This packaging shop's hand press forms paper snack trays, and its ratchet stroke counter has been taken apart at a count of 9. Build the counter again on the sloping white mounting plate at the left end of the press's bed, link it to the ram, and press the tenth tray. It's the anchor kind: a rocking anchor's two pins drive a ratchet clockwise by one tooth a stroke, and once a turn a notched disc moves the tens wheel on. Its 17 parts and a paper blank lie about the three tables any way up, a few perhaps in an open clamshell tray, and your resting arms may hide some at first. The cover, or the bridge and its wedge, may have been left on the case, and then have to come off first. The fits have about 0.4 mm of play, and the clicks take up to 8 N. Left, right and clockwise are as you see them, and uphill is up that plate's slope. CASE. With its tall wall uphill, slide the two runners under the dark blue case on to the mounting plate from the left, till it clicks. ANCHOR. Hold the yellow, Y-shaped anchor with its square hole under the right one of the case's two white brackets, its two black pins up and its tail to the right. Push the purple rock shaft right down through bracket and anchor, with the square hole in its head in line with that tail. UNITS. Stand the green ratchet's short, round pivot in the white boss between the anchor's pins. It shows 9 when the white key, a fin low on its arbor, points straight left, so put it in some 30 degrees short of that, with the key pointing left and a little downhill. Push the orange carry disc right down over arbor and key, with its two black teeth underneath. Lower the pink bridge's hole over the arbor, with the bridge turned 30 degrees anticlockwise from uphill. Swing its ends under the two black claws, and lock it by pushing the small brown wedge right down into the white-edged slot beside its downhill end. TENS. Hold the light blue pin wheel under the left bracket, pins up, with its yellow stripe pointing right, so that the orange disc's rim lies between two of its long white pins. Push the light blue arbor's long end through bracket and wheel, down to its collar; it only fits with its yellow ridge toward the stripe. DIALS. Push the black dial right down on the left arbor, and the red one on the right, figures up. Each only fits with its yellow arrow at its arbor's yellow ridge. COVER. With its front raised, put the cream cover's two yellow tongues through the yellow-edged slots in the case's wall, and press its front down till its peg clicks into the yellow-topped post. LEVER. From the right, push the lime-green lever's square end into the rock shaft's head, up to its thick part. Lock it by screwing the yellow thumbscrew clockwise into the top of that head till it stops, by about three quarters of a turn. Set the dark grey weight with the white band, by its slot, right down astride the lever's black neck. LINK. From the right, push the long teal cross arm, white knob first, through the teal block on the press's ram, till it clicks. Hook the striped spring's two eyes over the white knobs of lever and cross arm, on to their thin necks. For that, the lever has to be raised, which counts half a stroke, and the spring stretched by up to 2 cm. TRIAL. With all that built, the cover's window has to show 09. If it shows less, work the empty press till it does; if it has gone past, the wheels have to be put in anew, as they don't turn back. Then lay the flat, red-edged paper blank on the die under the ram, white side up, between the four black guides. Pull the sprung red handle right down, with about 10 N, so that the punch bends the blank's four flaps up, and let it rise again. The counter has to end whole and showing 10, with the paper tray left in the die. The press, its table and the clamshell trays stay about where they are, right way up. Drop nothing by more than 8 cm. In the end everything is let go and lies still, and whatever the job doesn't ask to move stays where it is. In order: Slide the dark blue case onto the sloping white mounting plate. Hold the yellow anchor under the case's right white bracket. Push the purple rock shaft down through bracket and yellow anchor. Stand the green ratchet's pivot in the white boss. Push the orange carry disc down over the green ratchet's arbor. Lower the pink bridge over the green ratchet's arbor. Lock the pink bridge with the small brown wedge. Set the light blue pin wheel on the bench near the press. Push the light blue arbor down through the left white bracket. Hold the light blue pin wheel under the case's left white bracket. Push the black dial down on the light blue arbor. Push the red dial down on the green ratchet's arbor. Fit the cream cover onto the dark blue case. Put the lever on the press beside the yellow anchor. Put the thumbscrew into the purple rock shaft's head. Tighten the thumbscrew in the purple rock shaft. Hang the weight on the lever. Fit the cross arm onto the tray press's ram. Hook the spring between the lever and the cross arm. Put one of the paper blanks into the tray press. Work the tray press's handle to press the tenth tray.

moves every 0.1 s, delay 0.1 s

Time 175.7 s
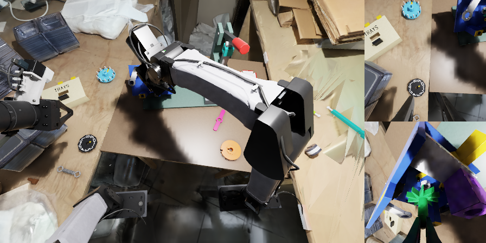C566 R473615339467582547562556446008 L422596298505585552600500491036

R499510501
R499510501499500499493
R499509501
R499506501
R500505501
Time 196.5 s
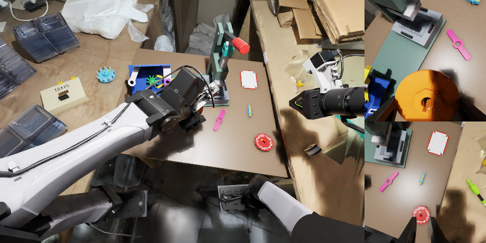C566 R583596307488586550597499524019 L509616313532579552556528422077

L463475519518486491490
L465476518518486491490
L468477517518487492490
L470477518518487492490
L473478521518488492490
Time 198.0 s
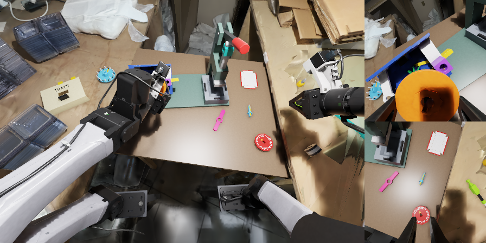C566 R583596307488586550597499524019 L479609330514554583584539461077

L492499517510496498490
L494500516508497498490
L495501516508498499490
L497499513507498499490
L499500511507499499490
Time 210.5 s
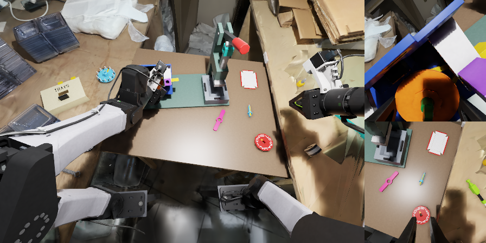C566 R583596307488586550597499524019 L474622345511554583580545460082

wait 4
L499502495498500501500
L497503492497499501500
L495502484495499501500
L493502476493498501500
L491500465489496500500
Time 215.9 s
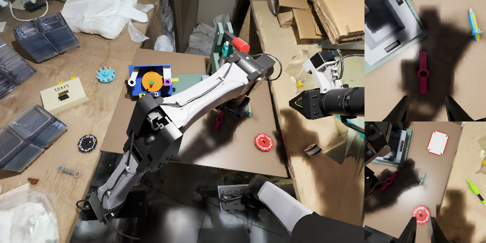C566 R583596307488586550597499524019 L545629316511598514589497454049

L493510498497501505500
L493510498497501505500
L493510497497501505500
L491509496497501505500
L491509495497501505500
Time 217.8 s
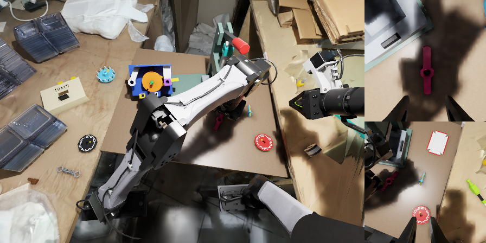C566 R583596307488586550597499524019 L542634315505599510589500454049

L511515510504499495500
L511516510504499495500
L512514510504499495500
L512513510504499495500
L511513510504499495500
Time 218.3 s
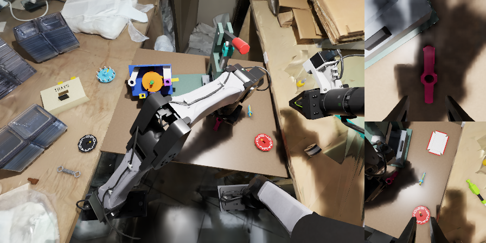C566 R583596307488586550597499524019 L542641315504599509589500454049

L510514509503499496500
L510514509503499496500
L510509510503499496500
L509508509503499496500
L509508509503499496500
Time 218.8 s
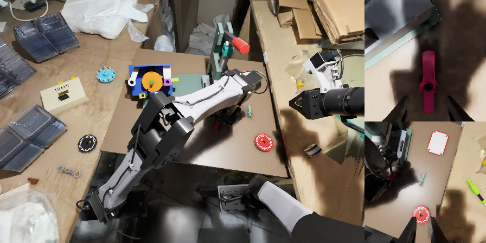C566 R583596307488586550597499524019 L542645315505599509589500454049

L508509508503499497500
L508509508503499497500
L506508507502499498500
L504507505
L505505506502499498500
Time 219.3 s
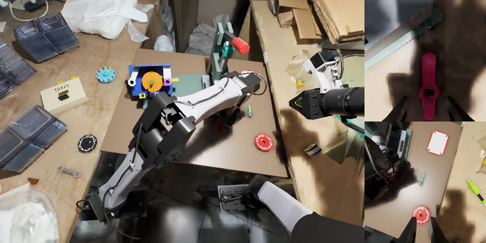C566 R583596307488586550597499524019 L542648316504600509589500454049

L505503506502499497500
L507500507503499497500
L507499507503499497500
L507499507503499497500
L507499507503499497500
L507499507503499497500
L506500506502499497500
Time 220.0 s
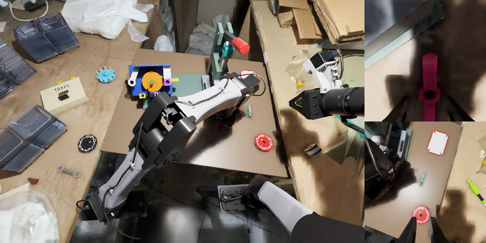C566 R583596307488586550597499524019 L542649316504599509589500454049

L504500505
L502500503
hold
hold
hold
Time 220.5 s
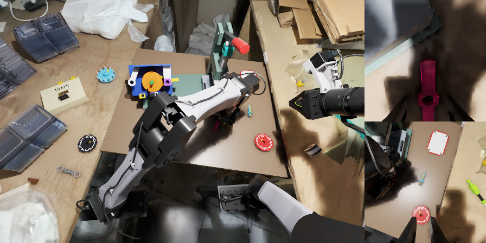C566 R583596307488586550597499524019 L543649317506599511589499454049

hold
L500499500500500500460
L500499500500500500460
L500499500500500500471
L500499500500500500475
L500499500500500500475
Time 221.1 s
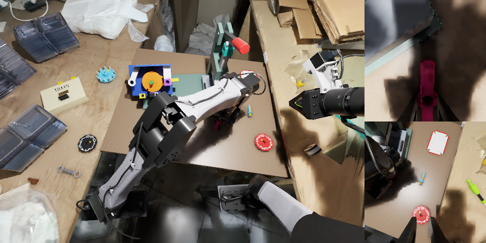C566 R583596307488586550597499524019 L543649317506599511589499454026

L500499500500500500475
L496497497499500502490
L493495494498500504490
L493485494498500504490
L493476494498500503490
L496475497499500502490
L498477499500500500490
L497484498
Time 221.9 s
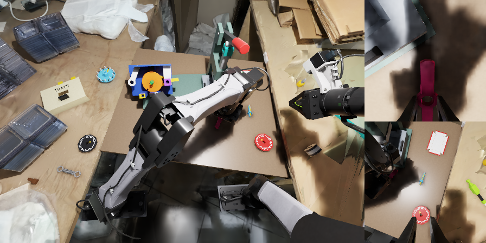C566 R583596307488586550597499524019 L545643318508599512589498454026

L495491496
L493493495498500503490
L494493495
L494494495
L493497495498500503490
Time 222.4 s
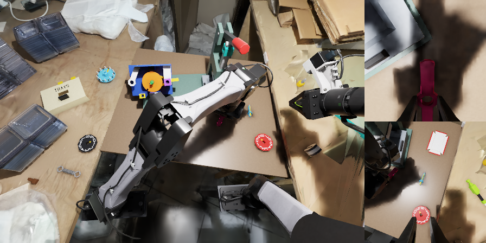C566 R583596307488586550597499524019 L545641318509599513589498454027

L494499495
L496498497
L498498499
L500498500
L501498501
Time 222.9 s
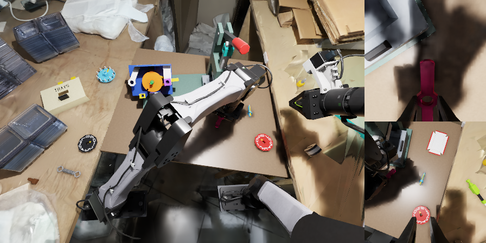C566 R583596307488586550597499524019 L543641317506599510589499454027

L501498501
hold
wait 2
L500499500502500498490
L501496501503500496490
L493494495504499496490
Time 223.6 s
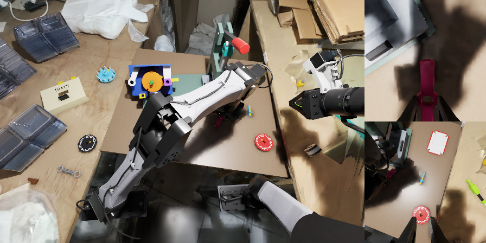C566 R583596307488586550597499524019 L543641317505599510589500454027

L489482493507499494490
L482469492510497491490
L479461495513495489490
L489466501512495490490
L486469510513492490490
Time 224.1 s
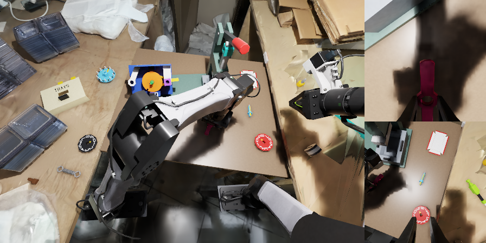C566 R583596307488586550597499524019 L531641309503599510590502457027

L481472515514488491490
L480478512512490493490
L479468519515486491490
L479462525519484488490
L471460526520481488490
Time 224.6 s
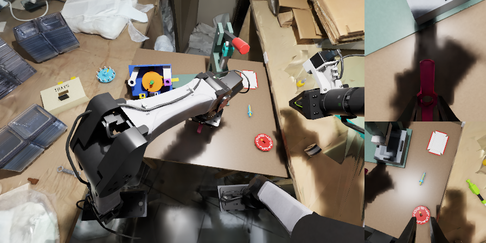C566 R583596307488586550597499524019 L522635311504598521595502469027

L467457528521479487490
L468458527522479487490
L468461524522479487490
L479470518518485490490
L478470517518485490490
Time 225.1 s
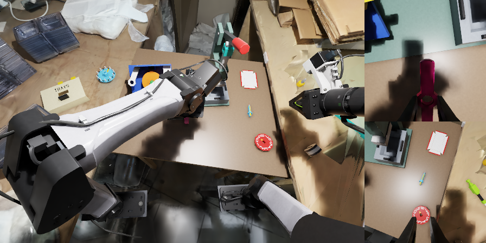C566 R583596307488586550597499524019 L507625316505592539600498493027

L475469517519484489490
L479473514516487490490
L475469515518485489490
L474468515520484488490
L465470511520481488490
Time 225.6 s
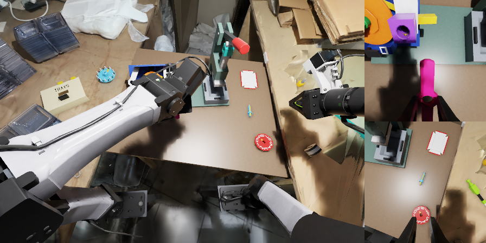C566 R583596307488586550597499524019 L496619319503586551599492509027

L463468511522480488490
L464468510522480487490
L465470509522481487490
L467472508522481488490
L468473507522482488490
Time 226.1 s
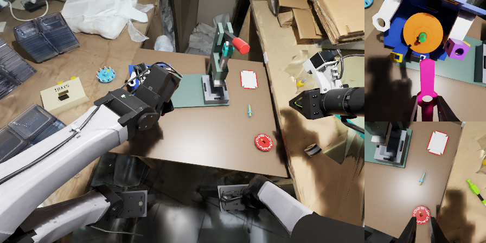C566 R583596307488586550597499524019 L481613318496576565593480529027

L475475509520485489490
L479477511518488490490
L491480517515492492490
L499483521513496493490
L506486526511499495490
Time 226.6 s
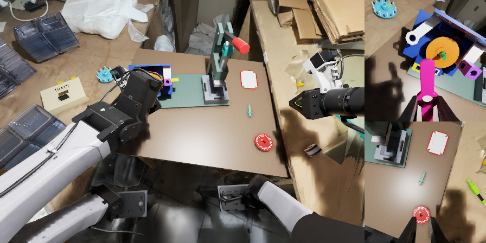C566 R583596307488586550597499524019 L471610319491568573586469540027

L509489530509500496490
L511492532508500497490
L513487534509501496490
L514481534510502496490
L514481533510502495490
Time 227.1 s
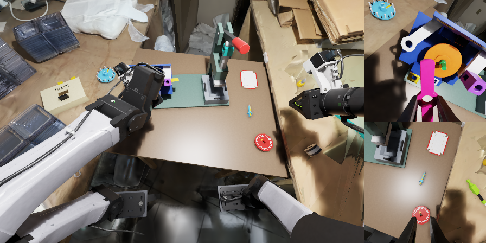C566 R583596307488586550597499524019 L472613326488568572585470543027

L514483530510503496490
L513486528509503496490
L511488525509503496490
L510487524509503496490
L510485520509503495490
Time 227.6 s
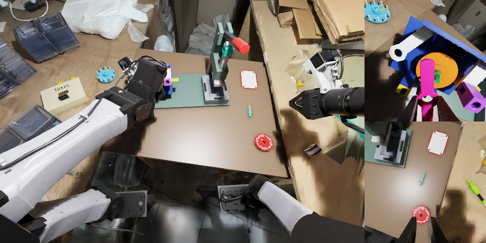C566 R583596307488586550597499524019 L473615332487567573585469543027

L510486519509503496490
L510487519508503496490
L509487518508503496490
L508487517508503496490
L508486517508503496490
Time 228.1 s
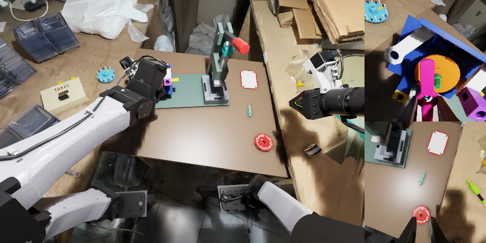C566 R583596307488586550597499524019 L473617334488568573585469543027

L508487515507502497490
L506489513506502497490
L507487512507502497490
L507485512507502497490
L508485512507502497490
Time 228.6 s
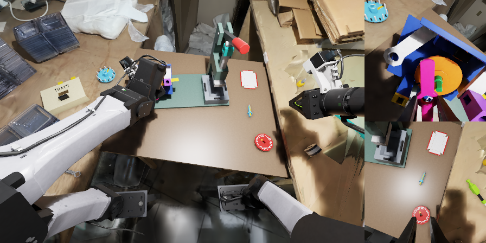C566 R583596307488586550597499524019 L472617335487568573585469543027

L508485512507502497490
L507485512507502497490
L508485512507502497490
L507486511507502497490
L506489509506502498490
L504494506504501498490
L502497503
hold
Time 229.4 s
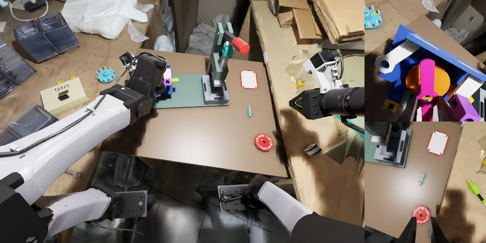C566 R583596307488586550597499524019 L474614338490563577584465540027

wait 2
L499502499
L499502499
L499502499
L499501499
L499501499
L499502499
L500501499
L500502499
L500501499
L500501499
L500501499
L500501499
L500503499499500501490
L500505499
L500507499498500501490
L500508499
L500508499497500501490
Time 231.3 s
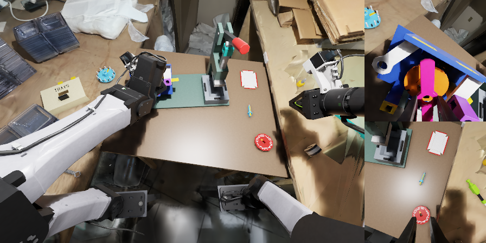C566 R583596307488586550597499524019 L474614338490563577584464540027

L500509499497500502490
L500509499497500502490
L500508499
L500505499
L500504499
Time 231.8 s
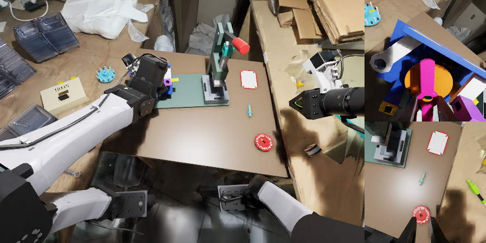C566 R583596307488586550597499524019 L474617338490565576585466541027

L499504499
L500504499
L500501503502500500490
L500497507505499500490
L500499505505499500490
L499502503504499500490
L498503501
L497504500
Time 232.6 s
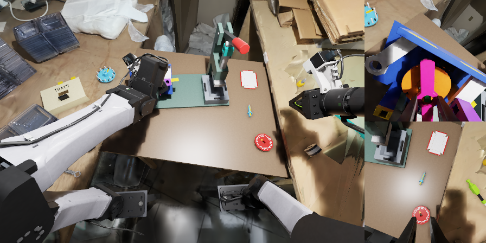C566 R583596307488586550597499524019 L475617340490563577584464540027

L497503500
L497501500
L497501500
L497501499
L497501499
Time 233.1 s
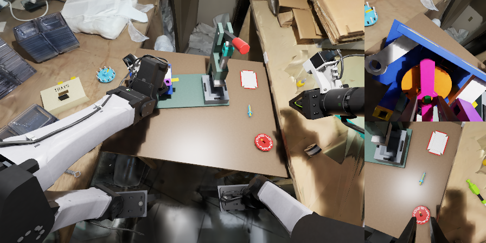C566 R583596307488586550597499524019 L475617340490563577584464540027

L497501499
L497500499
L498499499
hold
hold
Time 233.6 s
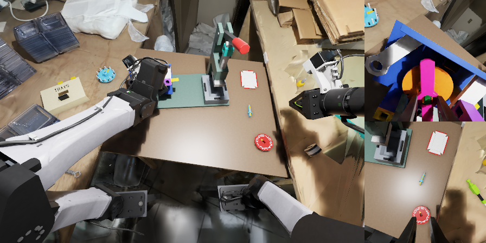C566 R583596307488586550597499524019 L474618340489562578584464540027

hold
L500499501500501500490
L502499504
L503500506
L503501508501502499490
L503502509
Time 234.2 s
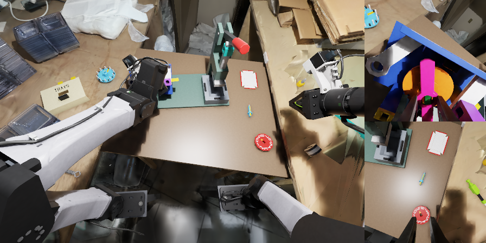C566 R583596307488586550597499524019 L474618340489561578585465540027

L503503511
L502504509500500498490
L501505507499500499490
L501503506
L501503505
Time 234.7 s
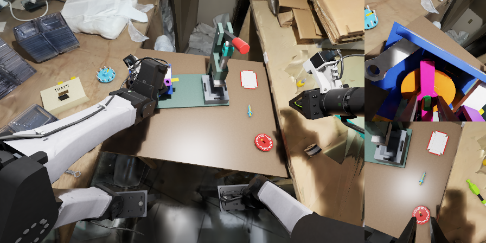C566 R583596307488586550597499524019 L474619342489561578585465539027

L501502505
L501502504
L501502504
L501502504
L502502504
L502501503
L502500502
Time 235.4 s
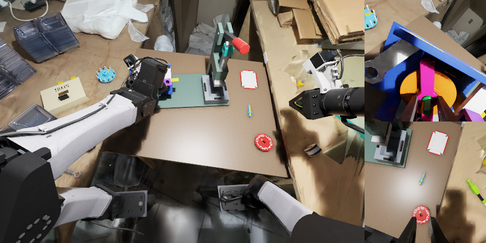C566 R583596307488586550597499524019 L474620342488561578585465540027

L501500501
hold
hold
hold
L502499502500503501490
